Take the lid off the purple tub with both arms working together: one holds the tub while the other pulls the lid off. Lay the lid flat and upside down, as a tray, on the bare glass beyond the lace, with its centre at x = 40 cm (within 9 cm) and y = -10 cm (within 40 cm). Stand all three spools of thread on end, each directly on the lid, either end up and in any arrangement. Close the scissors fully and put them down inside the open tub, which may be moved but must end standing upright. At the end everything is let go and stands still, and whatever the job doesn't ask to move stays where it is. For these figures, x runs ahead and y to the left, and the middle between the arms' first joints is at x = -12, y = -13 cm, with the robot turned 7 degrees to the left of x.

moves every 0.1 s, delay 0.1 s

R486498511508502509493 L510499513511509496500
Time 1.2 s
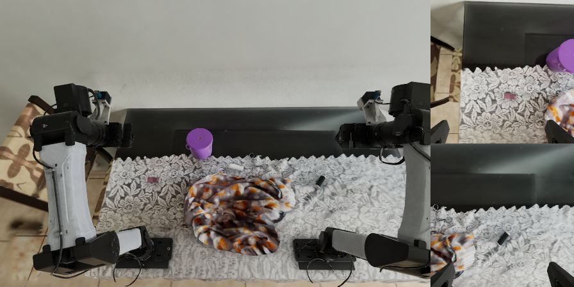C559 R598644340499589545600502498095 L422642343501588548600500498095

R472495523516503518493 L520499525523517492500
R454500528522503529482 L529508530531525487500
R442500530525503536485 L533509533537529485500
R438502527523501539480 L534512532538531486500
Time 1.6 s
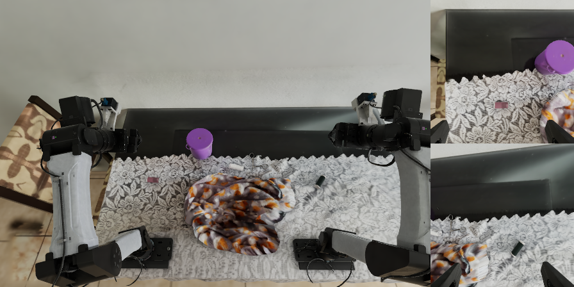C559 R591649345488583554598517495078 L427650345516581556599491486095

R438501526521500539487 L534514531539532487500
R441500525518497538481 L531516529537531488500
R443499523516495537487 L528517527535530489500
R446500523513494535483 L526512524534528491500
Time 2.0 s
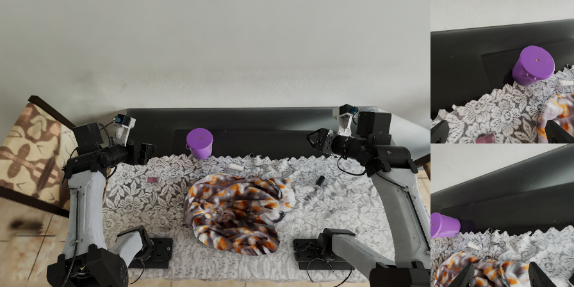C559 R574658349463567564587550499053 L436665349544562565589480459095

R447503523510492533489 L524511521534527493500
R450500520508490531484 L524508518533525494500
R452499518507489530490 L524506515532525495500
R454498515506488528494 L523504513531524496500
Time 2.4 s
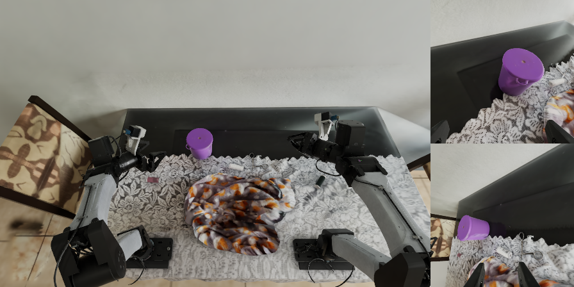C559 R559667355442551564568573504033 L442678353564543564576479438095

R454497512506487527500 L523504511530523496500
R456496511505486525500 L523505508529522497500
R457496509504485524500 L522505506528522497500
R458496507503483523500 L520503507527520497500
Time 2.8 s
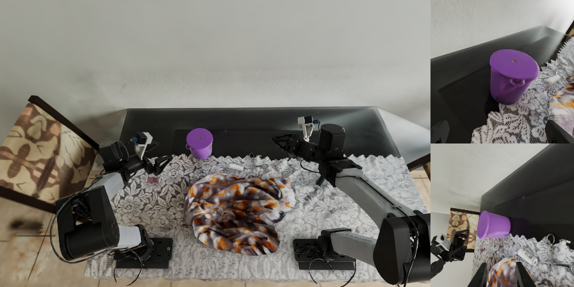C559 R547674359425536556548587508030 L448687356577528557562486423095

R458497505502482523500 L518503507525519497500
R455497506501480522500 L518504509522517498500
R453496506500478522500 L517506511519514498500
R451500507497475521500 L522508517514511499500
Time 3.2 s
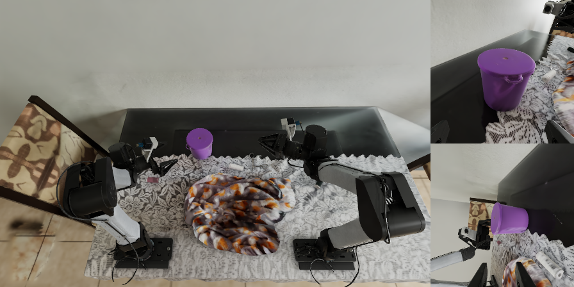C559 R534682362412523542528596508030 L452694358586516549550495414095

R449501509496473521500 L527510523510508500500
R448507512494474518500 L525505519507507500500
R447514512492476516500 L520503515504505500500
R449510510495483511500 L509499509504502500500
